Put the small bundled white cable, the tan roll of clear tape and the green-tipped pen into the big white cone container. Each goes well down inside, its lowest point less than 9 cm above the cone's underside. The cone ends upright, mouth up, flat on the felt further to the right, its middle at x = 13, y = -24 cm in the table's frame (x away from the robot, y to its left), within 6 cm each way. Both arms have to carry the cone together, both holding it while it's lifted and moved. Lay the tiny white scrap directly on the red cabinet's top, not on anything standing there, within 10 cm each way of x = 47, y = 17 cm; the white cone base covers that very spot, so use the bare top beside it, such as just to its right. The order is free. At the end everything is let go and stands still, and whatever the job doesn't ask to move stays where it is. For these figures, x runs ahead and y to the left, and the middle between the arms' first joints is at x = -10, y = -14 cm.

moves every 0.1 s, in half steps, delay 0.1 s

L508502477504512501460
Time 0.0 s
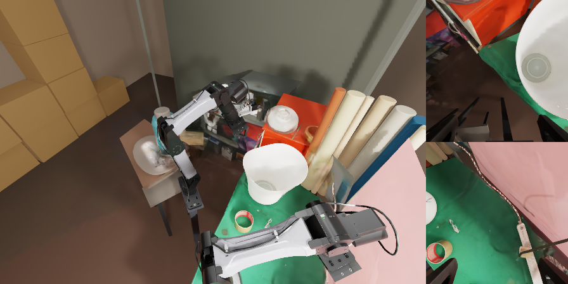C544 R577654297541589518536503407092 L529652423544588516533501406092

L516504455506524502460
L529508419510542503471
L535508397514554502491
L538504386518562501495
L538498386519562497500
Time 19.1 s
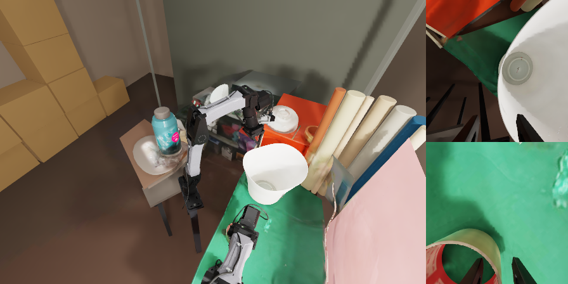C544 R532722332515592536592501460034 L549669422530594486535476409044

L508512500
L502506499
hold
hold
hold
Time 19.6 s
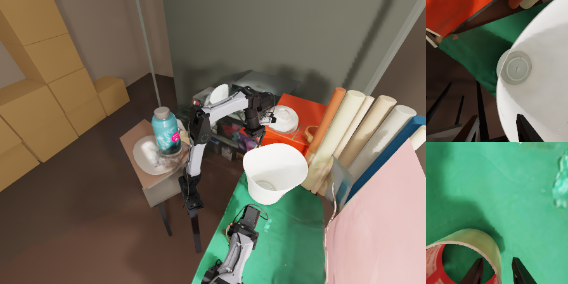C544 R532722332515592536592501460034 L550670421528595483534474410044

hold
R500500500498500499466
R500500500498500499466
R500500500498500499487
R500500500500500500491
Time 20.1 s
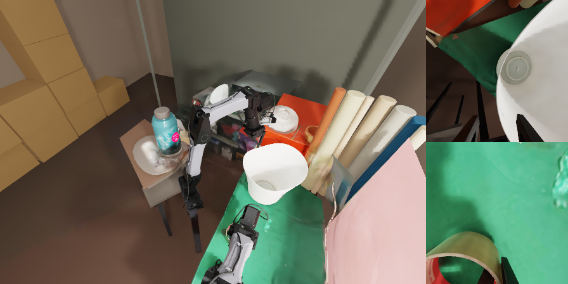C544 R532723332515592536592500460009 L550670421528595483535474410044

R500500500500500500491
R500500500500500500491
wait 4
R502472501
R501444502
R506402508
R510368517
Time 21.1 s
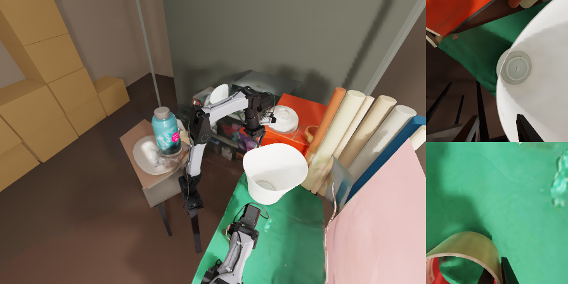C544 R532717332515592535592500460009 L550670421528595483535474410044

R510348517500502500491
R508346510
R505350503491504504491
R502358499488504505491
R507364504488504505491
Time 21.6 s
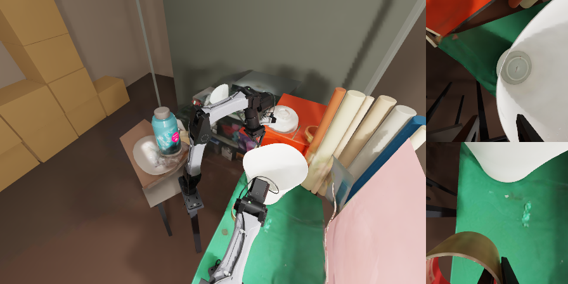C544 R537684342517590541592500460009 L550670421528595483535474410044

R513366514488504505491
R526382536493504504491
R538396551495506503491
R554428572498506501491
R564448587501506498491
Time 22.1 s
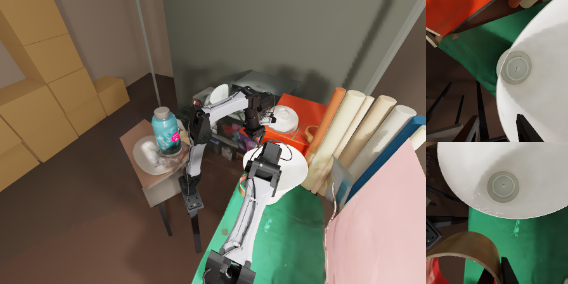C544 R543661354518589541592500460009 L550670421528595483535474410044

R574474598505506497491
R580488605507506496491
R582510608509506496491
R583524612512506495491
R570558599509504496491
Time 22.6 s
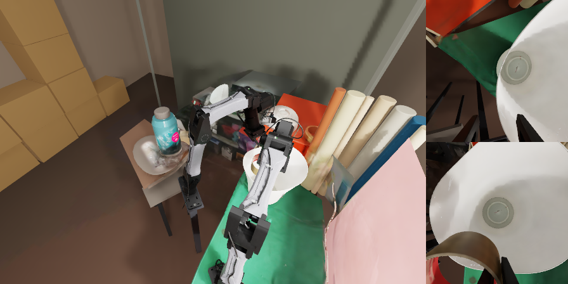C544 R559662378519589541590500456010 L550670421528595483535474410044

R562580588509502496491
R546604563505502497491
R536626546500502500491
R528642536498500501491
R526644534498500501491
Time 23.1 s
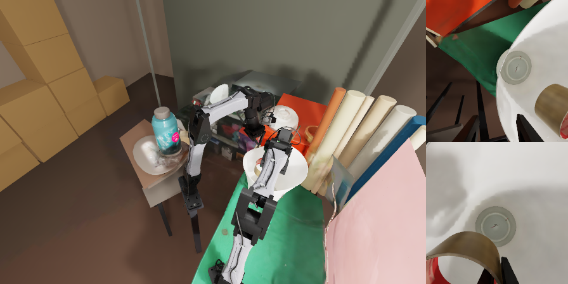C544 R565683387518591537590501456010 L550670421528595483534474410044

R525628531501500498491
R525612529503502497491
R524590527507502496491
R521578522507502496491
R520568518507502496491
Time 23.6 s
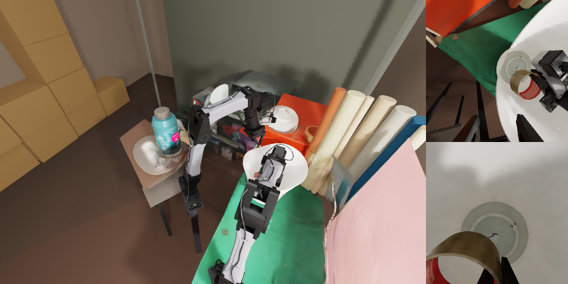C544 R566711389515594531590501456010 L550670421528595483534474410044

R519562515507500496491
R517540513507500496491
R516522510507500496491
R514506510507502496491
R513502507
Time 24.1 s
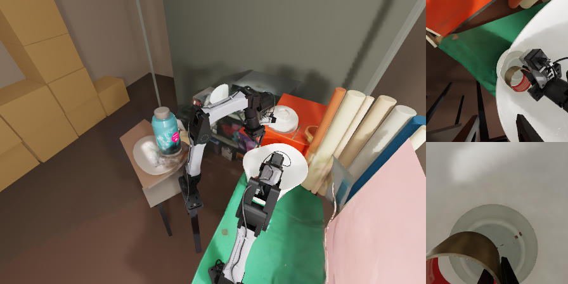C544 R566719390516593533590500456010 L550670421528595483534474410044

R512502503
R510502501
R508502500
R506502500
hold
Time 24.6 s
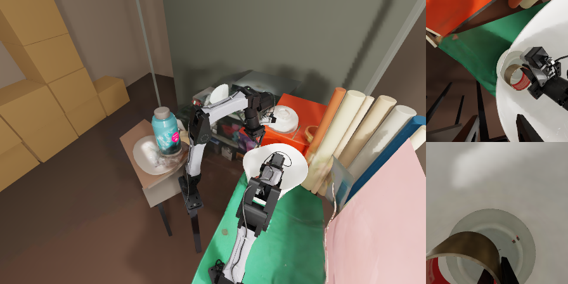C544 R568719391517592535589500455010 L550670421528595483534474410044

hold
hold
hold
R500502500498500501536
R500502500498500501536
R500502500498500501526
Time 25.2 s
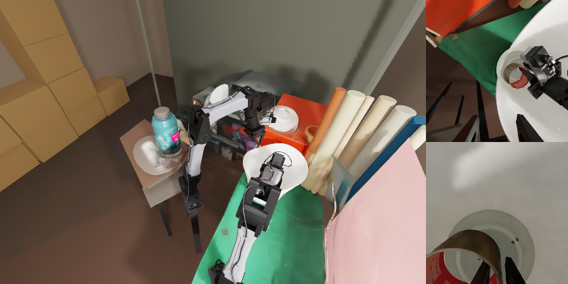C544 R568719391517592535589500455043 L550670421528595483534474410044

hold
R500496500
R500494500
R500494500
R500468500
R499444498500504500500
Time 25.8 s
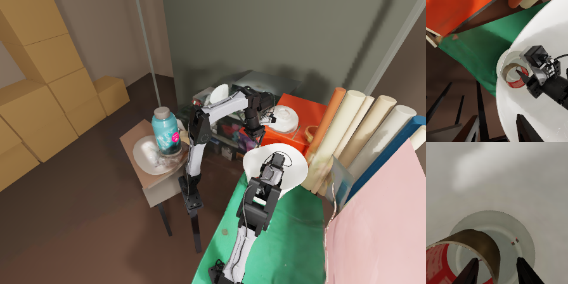C544 R568718391517592534589500455044 L550670421528595483534474410044

R498414491499508502500
R496394483501512502500
R493362465505522505500
R492334450509528506500
R491310438515536506500
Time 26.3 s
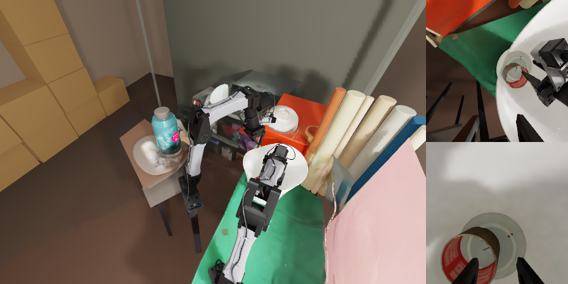C544 R569706391517593533587502451044 L550670421528595483534474410044

R493302432517538506500
R488322412521548507500
R486344393522554510500
R484390372527562509500
R486420364533566507500
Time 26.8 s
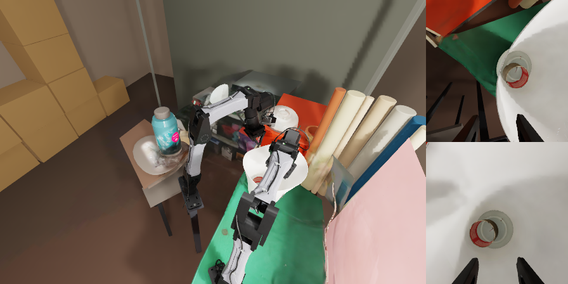C544 R570670378525587542569515429045 L550670421528595483534474410044

R489462365534566503500
R503476385541566494500
R513484419540556490500
R519482443536546487500
R521476474530532487500
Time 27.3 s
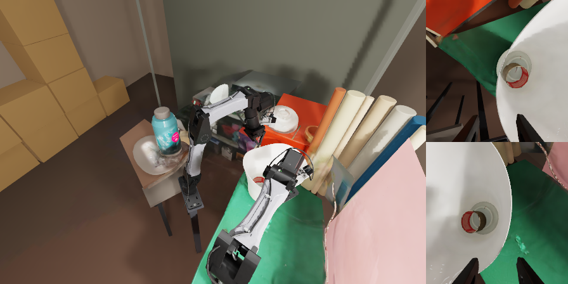C544 R566669353536583543540528413045 L550670421528595483534474410044

R520476493522520487500
R516476502516512488500
R512480501511510488500
R509482498509508490500
R509484496509506490500
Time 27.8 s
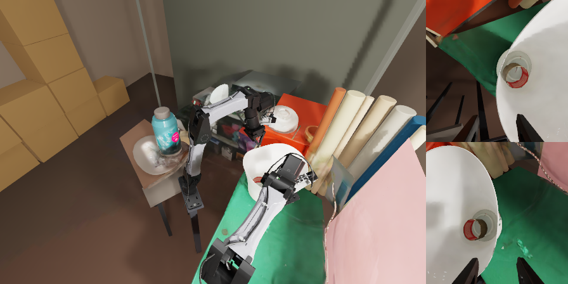C544 R568668352541579545535532412045 L550670421528595483534474410044

R505484497508504492500
R502484499506504493500
R504488501505502495500
hold
hold
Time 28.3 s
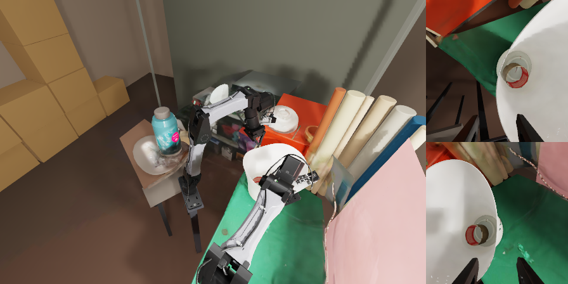C544 R569666352545575547534535413045 L550670421528595483534474410044

R498504499
R496502499
hold
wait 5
R506516510 L507522496
R516530519 L513542491
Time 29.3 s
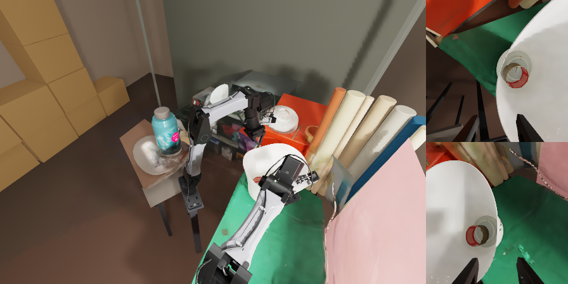C544 R569666352545575547534535413045 L550670421528595483534474410044

R525542529 L516566488
R533550540 L524578486
R538556545 L532572488
R540558545 L533564492504500493500
R539550541 L528538497504498491500
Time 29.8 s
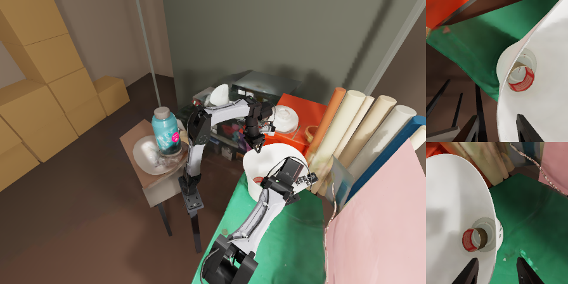C544 R572675357545576547534534412045 L551683419525595482535474410044

R536542538 L521520499504498493500
R526528527 L516506500504498493500
R517520521 L511504499
R511514513 L507506496
R510516511 L505508495
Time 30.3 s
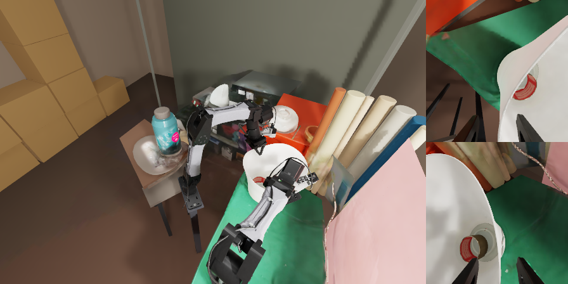C544 R576678360546575548533535413045 L554685419528595483535474410044

R508518508 L503508495
R506520508 L501506498
R504518507 L500504500
R501512504
R499504502
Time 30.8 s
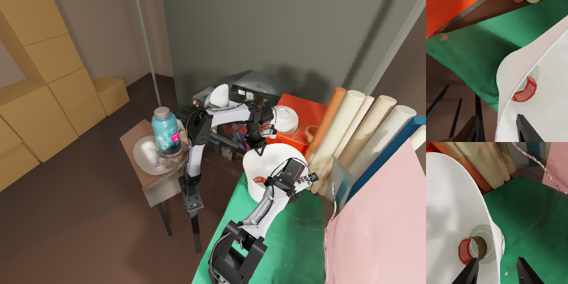C544 R577680361546576547534534412045 L554686419528595484535474410044

hold
hold
hold
R500500500498500499460 L498500499499500502460
R500500500498500499460 L498500499499500502460
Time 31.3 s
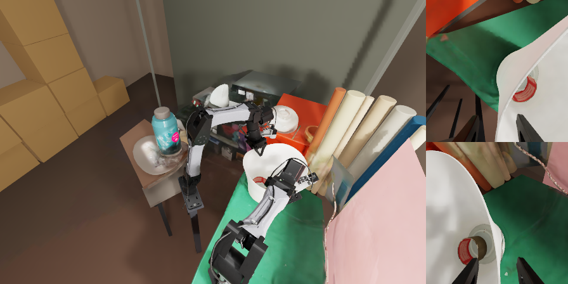C544 R577680361545576547534534412034 L554686419528595484535474410033

R500500500500500500477 L498500499500500500477
R494500498498496501493 L506504510
R492500500496494501495 L509508513
R489498501496492499495 L511508513
R489498501496492499495 L511508513
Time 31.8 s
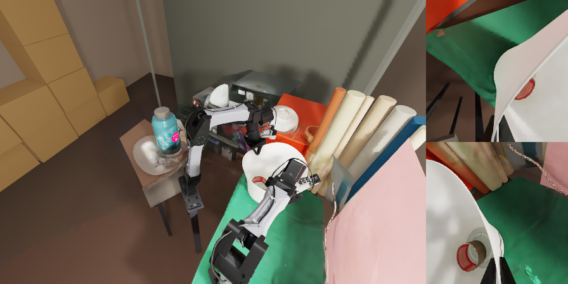C544 R578680361547575546530535411005 L553685416527595484535474410004

R489498501496492499495 L511508513
R492498500496492499496 L511508513
R492498500496492499496 L511508513
R492498500496492499495 L511508513
R489498501496492499496 L511508513
R489498501496492499496 L511508513
R492498500496492499496 L511508513
R492498500496492499496 L511508513
R489474495496492499496 L511484507
R488448491496492499496 L511458499
R484430467496492499496 L507440473
R476414448498490499496 L504426452
R470426426501488498497 L499444432
R461438411502488499497 L491456415
R457448410505488497497 L487464414500500494496
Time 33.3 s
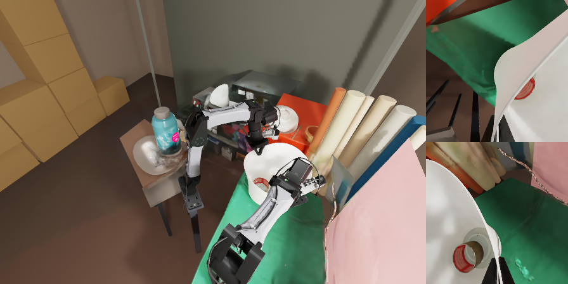C544 R579673351548577542529532410004 L553677406526595484536475410004

R454466414506488500497 L485480415
R456478416506488502497 L488490418
R459480417506488502497 L491494421
R463476420507488498497 L493492422500500494496
R463472420507488496497 L495488422500500492496
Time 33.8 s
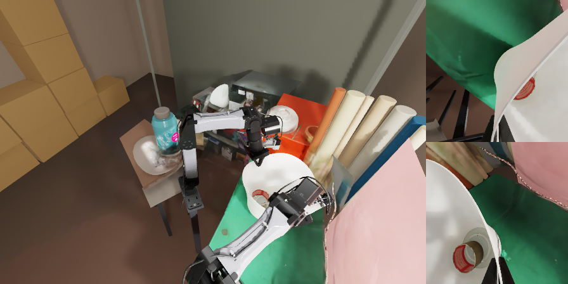C544 R575672334546578542528532410004 L548676389524596484536476410004

R462472422507488496497 L497488425502500492496
R464472423507488496497 L497488425502500492496
R464474425509488498497 L494490426502500492496
R461478428509486498497 L491490430502498492496
R460486432511486499497 L491498432504498493496
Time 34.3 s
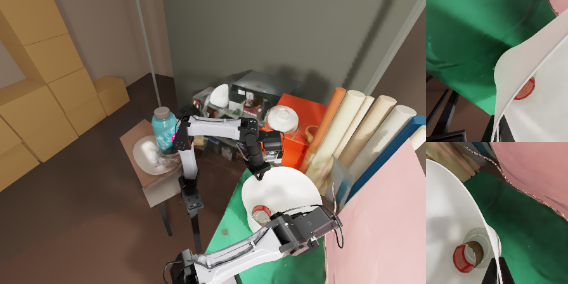C544 R572671312547578541529530409004 L546676367525595482536474410004

R460496440513488499497 L491504440506500493496
R461500451513486499497 L492508450505500495496
R466508471513486499497 L496516468505500495496
R471512486513486499497 L500522484505500495496
R475516500515488500497 L503524497507500496496
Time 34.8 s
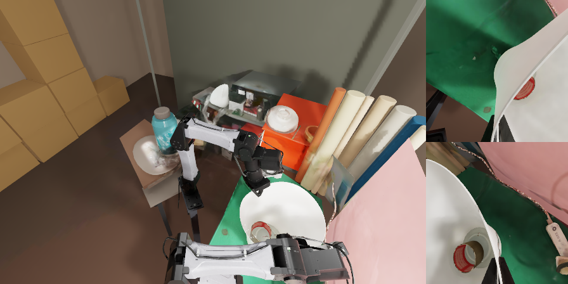C544 R568674298547579541529530409004 L543680353525595481535473410004

R478506507515488500497 L507516504508500494496
R480500513515488498497 L512510511508500492496
R483498516514488495497 L514510516506502491496
R482500520515490498497 L513512520508502492496
R484498523516490496497 L515510520508502492496
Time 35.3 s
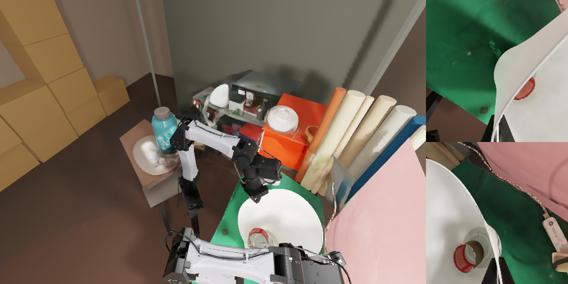C544 R567680295545579541528530409004 L541684350524595481536473411004

R486496523514490495497 L515508520509500490496
R486496523516488494497 L517508521509500490496
R488496524516488496497 L517508521509500490496
R490496522515488498497 L519506522508500492496
R492494525513488497497 L519506522508500494496
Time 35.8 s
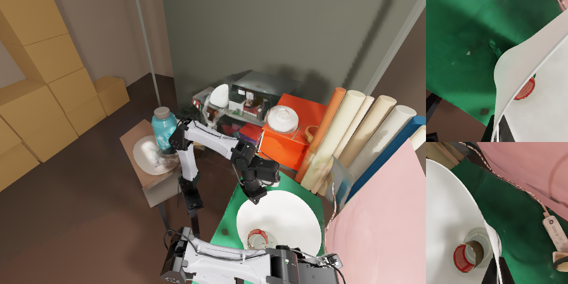C544 R566680294547578541529530409004 L541685350525595481535473410004

R492492525513488497497 L519506522508500494496
R492492525513488497497 L519506522508500494496
R492494525513488497497 L519506522508500494496
R492492525513488497497 L519506522508500494496
R492492525513488497497 L519504522508500494496
R492494525513488497540 L519504522508500494523
R492492525513488497540 L519506522508500494523
R493494519511492499528 L520502518506500493517
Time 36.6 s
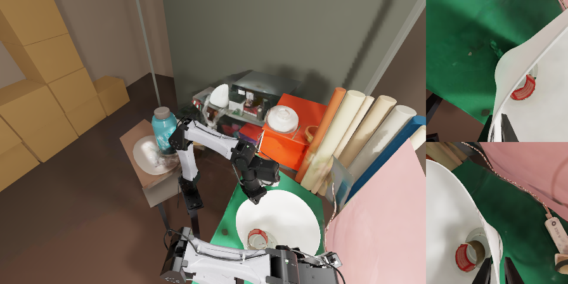C544 R566680296546577544531532411029 L541686351526595483535474410017

R496496509508498500500 L514502510
R497498503 L507502504
hold
hold
L498504499
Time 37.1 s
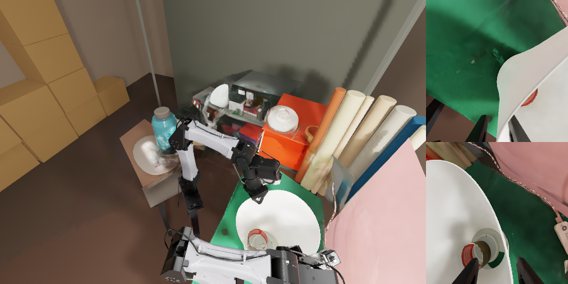C544 R566679298545574549535536413044 L544686353529594484534475409026

R486482484 L491478504
R472462472 L482452508
R467436460491506504500 L478428521499494504500
R466416462483506504500 L477406533497488503500
R479426470473510509500 L488422555497472505500
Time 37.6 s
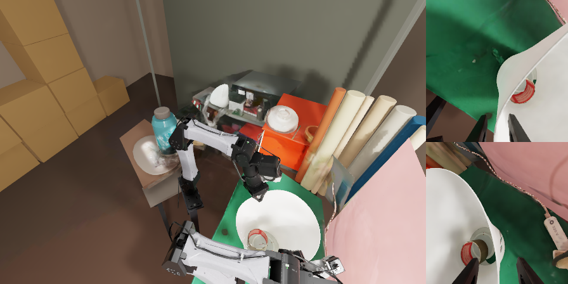C544 R564670292550574545531533411044 L544678354530594485536474410026

R491448471463520517500 L492446570497460510500
R506468469455530523500 L503474585496444515500
R520476464448540524500 L515486595494434517500
R520482456451546520500 L522502584493434519500
R517484451457546514500 L523518570493438521500
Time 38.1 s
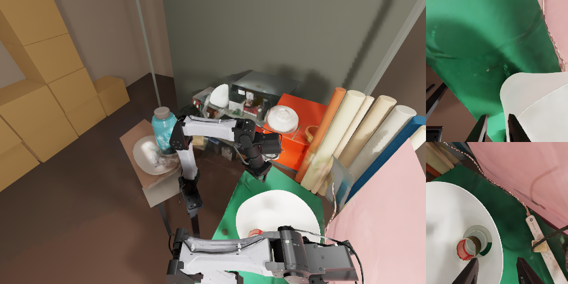C544 R567661291546585523523513404044 L548671372533594492563472428026

R506490452469538508500 L518538544490444524500
R496490458478528505500 L515548531489448526500
R494490467485518502500 L513578507484448529500
R496490476489512501500 L511608490481448534500
R497490481490510499500 L504640462477454540500
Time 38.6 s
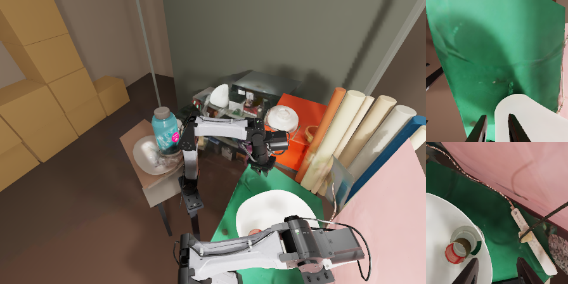C544 R568661288544589509511505401044 L552681379522598496586479453026

R496490483490508499500 L502656443475460541500
R498492485492506500500 L502654428472464536500
R498496491496504501500 L503646418471468534500
L502624420475474526500
L501606426477478523500
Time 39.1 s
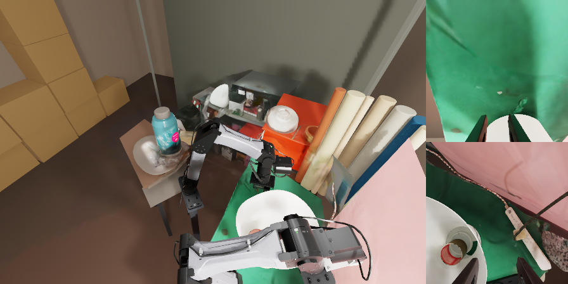C544 R568660285545589504507501400044 L553708372503599489596494472026

L497584439483484516500
L495570447487488511500
L492548459489492510500
L488532468491494510500
L488520476493496511500
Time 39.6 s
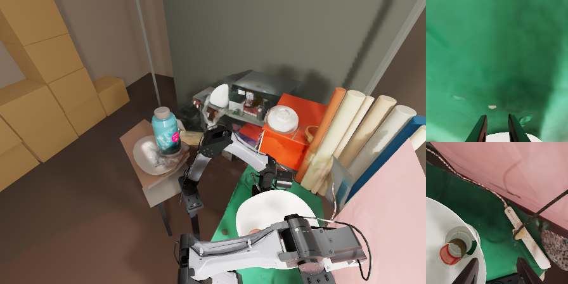C544 R568660285544590504507501400044 L555721365501598482598495479026

L483518479495498513500
L478518480494498515500
L476518479496498515500
L479516484496498514500
L482508489497498510500
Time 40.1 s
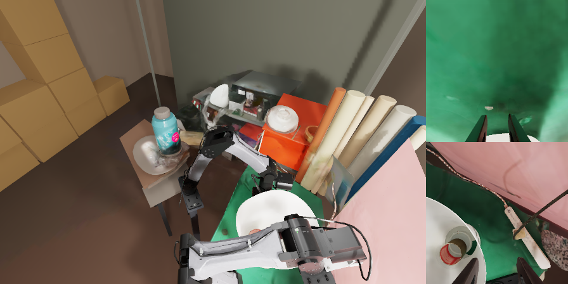C544 R568660285544590504507501400044 L554723364499598481598497480026

L486502496498498508500
L489500501
L489500503
L493500502
L497500503
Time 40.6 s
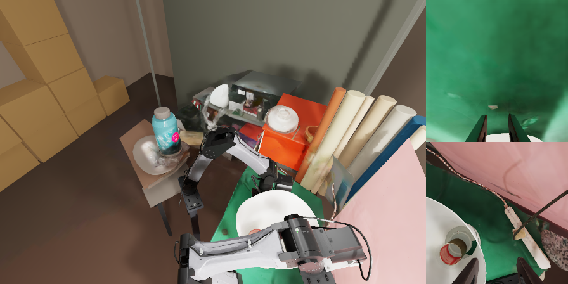C544 R568660285544590504507501400044 L553723362496598479598500480026

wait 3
L504498501
L504498501
L504498501
L504498501
L504498501
L504498501
L504498501
L504498501
L504498501
L499504496
L494512492
L496512493
L496510493
L495510495
L495510495
L495510495
L495510495
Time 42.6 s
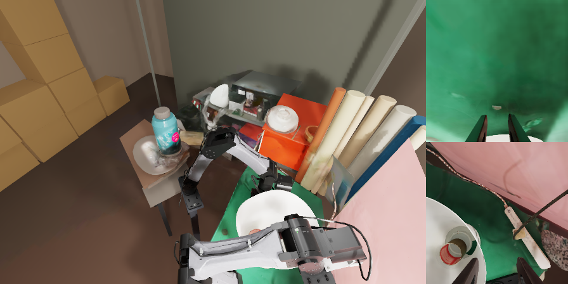C544 R568660285544590504507501400044 L552724362495598480598501480026

L497508495
L501504496
hold
hold
hold
